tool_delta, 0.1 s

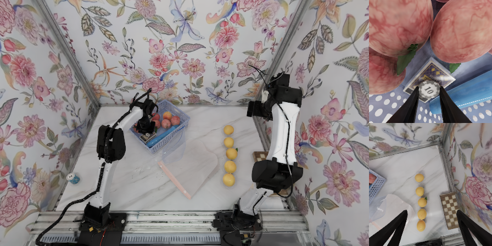R 344 563 513, 10 88 46, 98 0 -22, 92. L -222 838 607, -2 100 7, 100 3 -6, 38. Camera 880, 0 77 64, 100 0 0

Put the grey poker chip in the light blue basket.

R500500500500500500501 L500500500500500500489
